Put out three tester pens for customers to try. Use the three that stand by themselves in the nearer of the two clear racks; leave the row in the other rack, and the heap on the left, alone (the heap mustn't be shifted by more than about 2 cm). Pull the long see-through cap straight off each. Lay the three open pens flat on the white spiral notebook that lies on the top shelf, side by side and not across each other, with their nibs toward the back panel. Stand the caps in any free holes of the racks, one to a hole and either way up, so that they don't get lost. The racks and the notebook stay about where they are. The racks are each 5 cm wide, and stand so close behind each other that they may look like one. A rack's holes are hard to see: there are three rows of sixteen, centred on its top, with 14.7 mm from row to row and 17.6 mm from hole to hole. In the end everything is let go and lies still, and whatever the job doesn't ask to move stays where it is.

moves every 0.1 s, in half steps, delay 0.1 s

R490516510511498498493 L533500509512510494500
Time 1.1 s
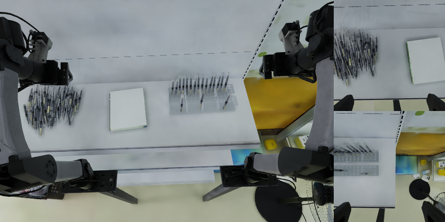C563 R584634354499588547600500503092 L409636351499589546600501501092

R480532518523496499493 L565500519521520490500
R463558510527492500486 L611504519530532484492
R454560504535492500489 L638496514537540480492
R449564501535490500484 L650494509540542476491
R449566501534492502490 L649492511541540472495
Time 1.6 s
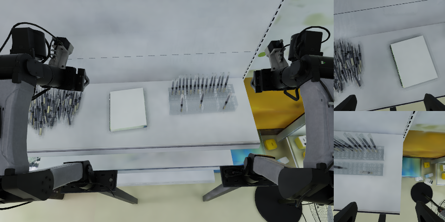C563 R578650351495586550600500509073 L425641352512585552598497482084

R449566507534494502485 L651494511540540470492
R451568508534494502490 L653492514538540469494
R450568513534494504484 L655488512540542468492
R451566518536494504489 L657484511540542466494
R460562530522496503493 L656480506540542466492
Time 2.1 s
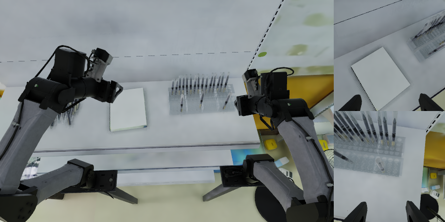C563 R566672345488581558598500519049 L455648351538573557587491452072

R469558538510500502500 L657474504541544464495
R485524542510504502500 L657470502539546462492
R493504533510504502500 L658476500537546461494
R499488524512504501500 L662482499535548463492
R500480520514504501500 L661486493535550465495
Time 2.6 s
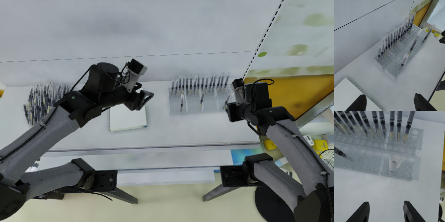C563 R561684347486581557598501522045 L484652349564556552567490427059

R500482516510504500500 L660482491536552465492
R499486512508502500500 L657482486536552465494
R500488510508502500500 L655484483538554467492
R501490506 L651488483538554467495
R501492504 L646502490533546472494
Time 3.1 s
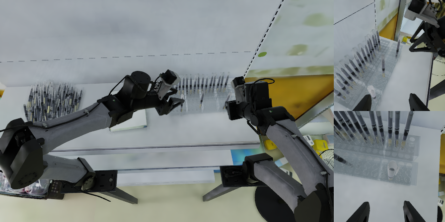C563 R561682349487579561598500521045 L513661347584542535542493409047

L642504497530540474500
L627506502521528478500
L610512504514518485500
L573494502511510486500
L545474502511506486500
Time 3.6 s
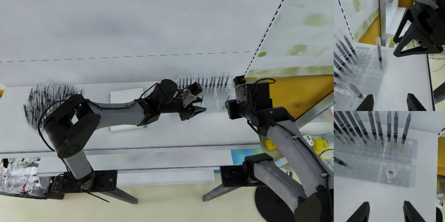C563 R562681350487577562598500520045 L535676347590539521525497403043

L526460504511504486500
L521456507511502486500
L519462506509502488500
L518464504508502490500
L516470503508502492500
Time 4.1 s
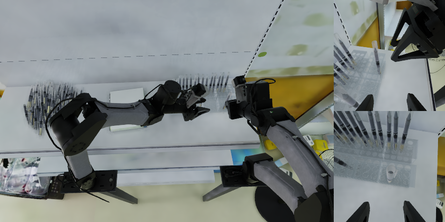C563 R562681350487577562598500520045 L537674347591535521523498403043

L510482500505502495500
L506494499
hold
L500506498
L500506498
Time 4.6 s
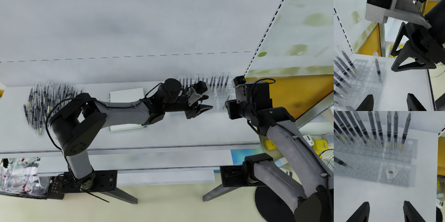C563 R562681350487577562598500520045 L539671347592532522523500403043

L500504498
L498504500
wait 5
R494498536502500500500
R488494571506500501500
R486494583502500500500
R485486587504500501500
R487468567510500502500
R491462547514500503500
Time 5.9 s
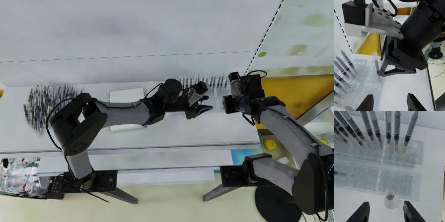C563 R560686357488582556598500520045 L539671347592532521522500403043

R495468530512500503500
R497474524510500502500
R497474522508500502500
R497474522508500502500
R496478518508500502500
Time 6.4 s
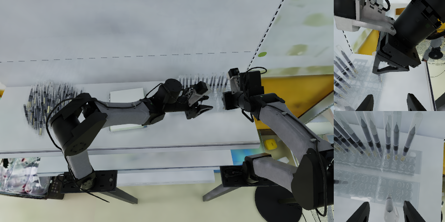C563 R560684360488580559598500520045 L539671347592532521522500403043

R497488512
R499498504
hold
hold
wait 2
R500500500500500500460
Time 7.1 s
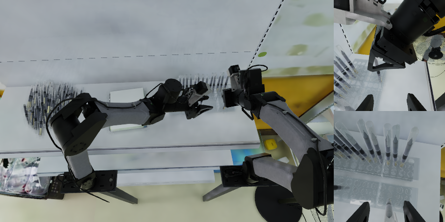C563 R559682362487578561598500520045 L539671347592532521522500403043

R500500500500500500460
R500500500500500500478
R500500500500500500490
R500500500500500500490
R500500500500500500490
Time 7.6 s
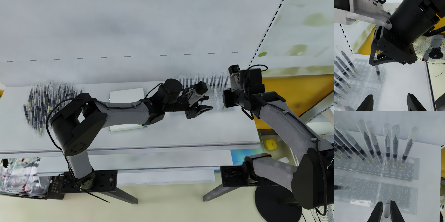C563 R559682362487578561598500520011 L539671347592532521522500403043

R501498496496500499490
R502494490494500499490
R501484488492500498490
R502480482488500497490
R503472478488500497490
R503468476488500497490
R504462474488500497490
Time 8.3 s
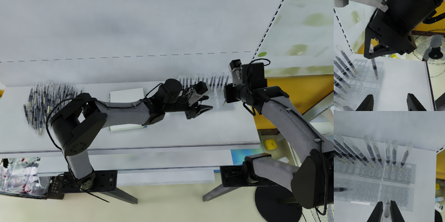C563 R559676364487577562598500520011 L539671347592532521522500403043

R504458474488500497490
R504460472486500497490 L500500500
R505468468484500497490 L502496500500500498500
R510462447484500497490 L530494503503500488500
R512452429484500497490 L558492507505500477500
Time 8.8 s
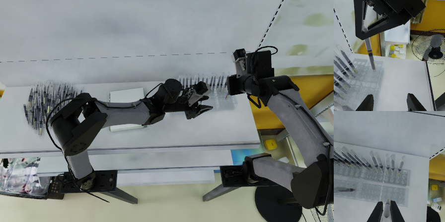C563 R559664364487577562598500520011 L539671347592532521522500403043

R515454415494500499490 L590494510507500467500
R516458409506500501490 L612478511510500457500
R513486425 L611454517512496457500
R507514448 L600440522512494464500
R503542468484500498490 L586436529510492472500
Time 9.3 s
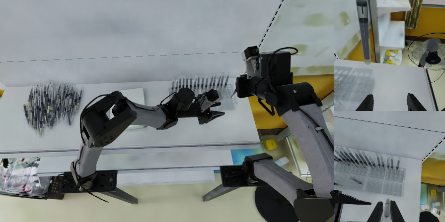C563 R561649355486570570598500520011 L555681346596524517518498402043

R504548474480500498490 L579444532507490477500
R504544474482500498490 L554460526506490483500
R503540476484500498490 L531474517503490488500
R495538474484498500490 L516474518502490490500
R497530477485498501490 L511468525502488490500
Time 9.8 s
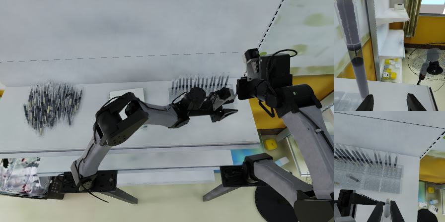C563 R562652354488572568598498519011 L565677347597516516516500401043

R496520481489498502490 L510466527502488490500
R495514485491498502490 L510466529502488490500
R497510487494498501490 L508468530502488490500
R496510489494498501490 L502476529502488492500
R496508489 L497482530503488495500
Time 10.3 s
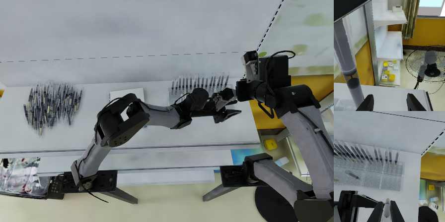C563 R562653353488574566598499519011 L568675345598515514515499401043

R496508489 L496484528503488495500
R496508489 L494486525503488495500
R497510487494498501490 L495486523503490495500
R497510487494498501490 L496486520503492497500
R496510489494498501490 L497486516503496497500
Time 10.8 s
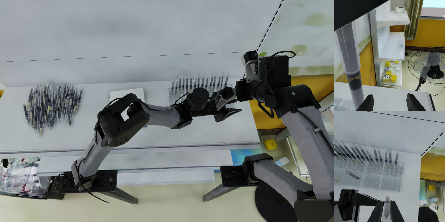C563 R562653353488574567598499519011 L568675347597514518518499402042

R496510489494498501490 L498488510
R498512489494498501490 L496490507
R498510489494498501490 L497490503
R498510491 L500490502
R497508493 L500490500
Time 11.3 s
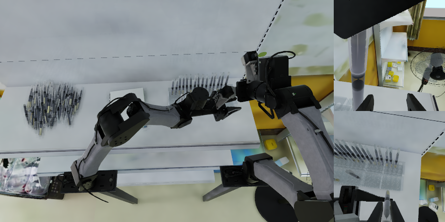C563 R562653353488574566598499519011 L567675349597514520520499402042

R499508496 L500490498
R499506496 L501490496
R498506498 L501492496
R498506498 L503492495
R498504500 L504492493
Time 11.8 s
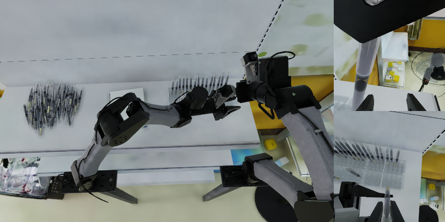C563 R562654352488575565598499519011 L567675349597514521521499402042

L504492493
L504490493
L504490493
L484488490503502497500
L466484488
R501506496496500499490 L448484486
R504510491494502499490 L434482485500498500500
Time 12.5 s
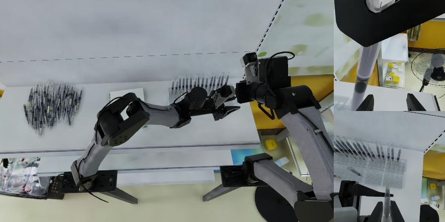C563 R561655351486576564598501521011 L566675349597512520520500402042

R511508486483504492490 L444478494
R520510482471508485490 L459476501
R524500485464508480490 L473478502
R522498484456506478490 L475480503
R518492492466506480490 L474482505
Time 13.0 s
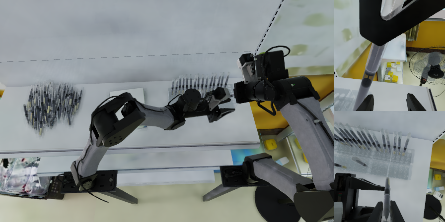C563 R559656349485585551597504522011 L562675347597512519519499402042

R516490500473504482490 L474480505
R519488498485504482490 L478480505
R523490499493506484490 L486484507
R526496495497506485490 L508496510
R528498494497506485490 L528506512
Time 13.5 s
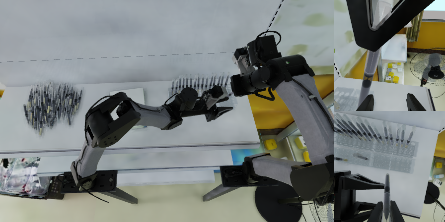C563 R558655350486591539597505522011 L559672347597512520520500402042

R528498494497506485490 L544506514
R526498494497506485490 L557504519
R524498493497504487490 L552508516
R517502489494502490490 L541516511
R511502488493500494490 L530520505
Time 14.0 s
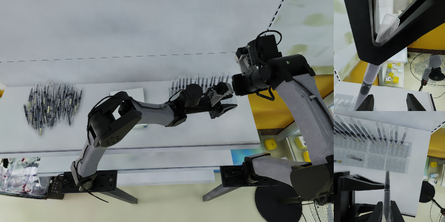C563 R560655351491591541598501520011 L563670349597512520520499402042

R509502488493500494490 L528520504
R509502488493500494490 L528520504
R509502488493500494490 L528520504
R509502488493500494490 L528520504
R507502487493500496490 L522520503
R505502487493500496490 L518522502
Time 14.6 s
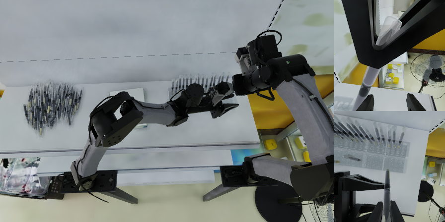C563 R561655351493591541598499519011 L564670349597512520520500402042

R505502487493500496490 L518522502
R505502487493500496490 L518522502
R505502487493500496490 L518522502
R505502487493498496490 L518522502
R505502487493498496490 L518522502
R505502487493498496490 L518522502
R505502487493498496490 L518522502
R505502487493498496490 L518522502
R505502487495498497490 L518522502
R505502487495498497490 L498514491500498500472
R505502487493498496490 L478508479502498500472
R506500493 L461504471510500502486
R507494504 L448496466519502506500
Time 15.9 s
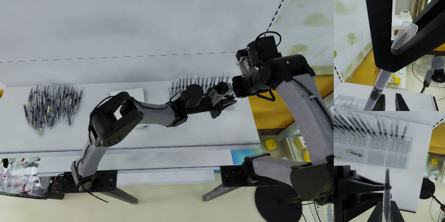C563 R560656349490592537598502520011 L562670349597511522522500402014

R517492508504504491490 L437486470531502509505
R520490513507508489490 L428480472539502511505
R499472522516508491490 L427502459539510517520
R479458528526508494490 L435536441537518527518
R464446531532508495490 L448562437530520531521
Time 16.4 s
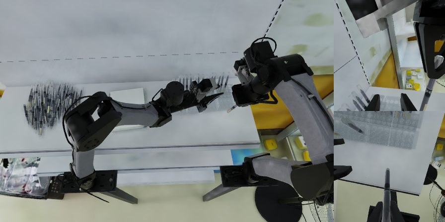C563 R559659338492598520597503522011 L546656353594501534533522408031

R460434534536512496490 L458570439523522534512
R451428544541512501490 L483570437512526529506
R444426549542510505490 L502570435503528525500
R460440561541512507490 L515576434493528523500
R476452570539514507490 L517582432488528524500
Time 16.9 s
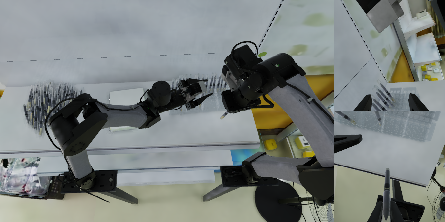C563 R550654330493598518596501527011 L537654355592500538535539415047

R489460575539516507490 L519580433487528524500
R489460577539512507490 L519580433487528524500
R486460579541510507490 L518572438487528520500
R486460581541510507490 L518560447488524518500
R485462577539508507490 L515544458491520512500
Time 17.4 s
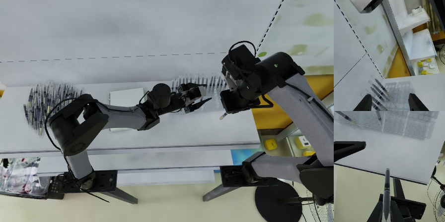C563 R550653330495598519597500524011 L537659351594505534530539413047

R483470568535506508490 L510532474492514510500
R480476561531504509490 L505524487494508507500
R478482554526502510490 L501518494497504503500
R477484546522502511490 L500510500
R478486536518500512490 L502508502
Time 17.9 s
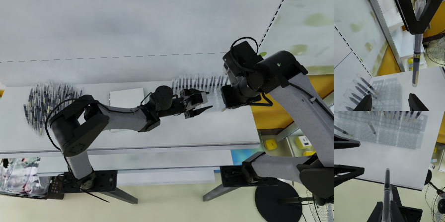C563 R550650335497596528598497522011 L538663346596510526521538410047

R482488527512500509490 L501504504
R485492519508500508490 L501504504
R489494512505498505490 L501504504
R492496507 L501502504
R496498501 L501498504
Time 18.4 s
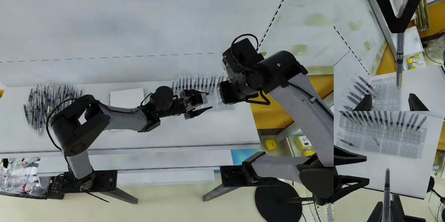C563 R548649339494594534598499521011 L538665346596511526520537409047

L499494504
L499492504
R497500497 L499492504
R498500498 L500492502
R498502498 L500494502
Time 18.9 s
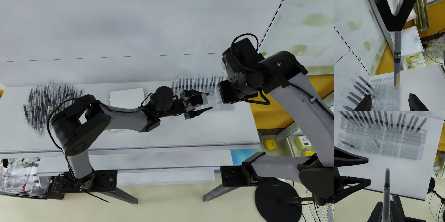C563 R548648339493593535598499521011 L538665346596511526520537409047

R498502498 L500496502
hold
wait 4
L516500493496500499500
L532504487492498498500
L545504490492498498500
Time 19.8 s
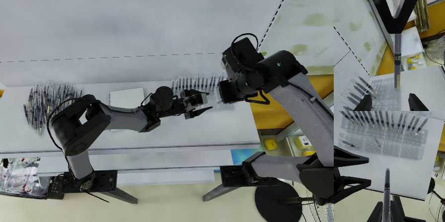C563 R547649339493594535598499522011 L539665346596511526520537409047

L554500498492498498500
L552488514495496497500
L551488522495494497500
L535496516494494499500
L522504511493496503500
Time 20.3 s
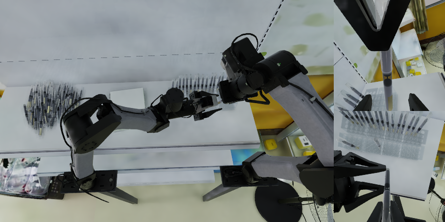C563 R547649339493594535598499522011 L548664345597509524519537409047

L511508507491496504500
L508502508493496503500
L508502508493496503500
L508500508493496503500
L507502506494498501500
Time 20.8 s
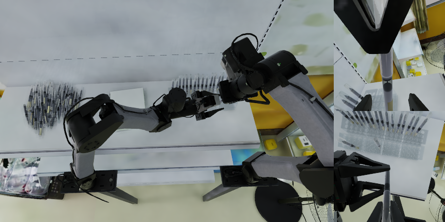C563 R548649339493594535598499522011 L549665345596510525520537409047

L504504501
L502508498
hold
hold
hold
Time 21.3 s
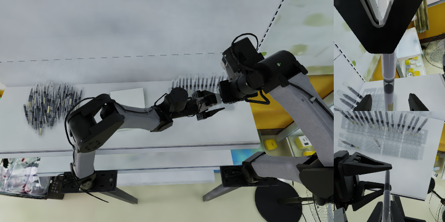C563 R548649339493594535598499522011 L550666346596511525520534408047

L500496502
L500496500
L500496500
L500496500
hold
L500496500
hold
L500496500500500500460
L500496500500500500460
L500496500500500500473
L500498500500500500491
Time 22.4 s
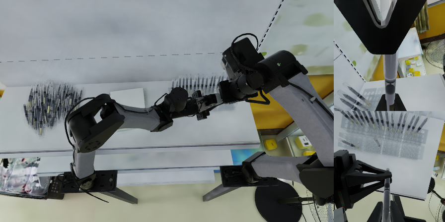C563 R548649339493594534598499522011 L550666346596511526521534408009

L500498500500500500492
L500498500500500500492
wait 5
R500500498500500500515
R500500498500500500515
R500500498500500500512
hold
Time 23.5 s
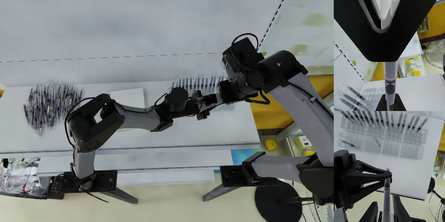C563 R548649339493594534598499522025 L550666346596511526521534408009

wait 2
R495498511510502502500 L500500498495500497492
R493496523517502506500 L500502498489500495492
R489496530529502508500 L500508498479500493492
R489494541539502511500 L500512498473502492492
R490492545546502512500 L502520498467502491492
